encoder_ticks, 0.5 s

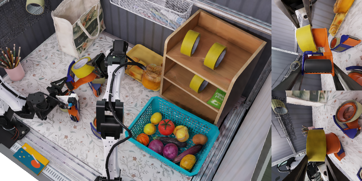R joints 30 118 114 -54 -51 42, 360 56 235, -10 85 -52, 2 -52 -85, 42. L joints -63 82 14 66 -63 72, 261 126 166, 100 1 0, 0 -27 -96, 60. Camera -249 -593 1248, 49 33 -81, 55 -83 -1
2387,3395,3350,1438,1464,2524,42,1331,2977,2204,2800,1329,2873,60

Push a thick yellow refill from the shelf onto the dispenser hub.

2361,3351,3215,1602,1387,2561,0,1331,2977,2204,2800,1330,2873,19
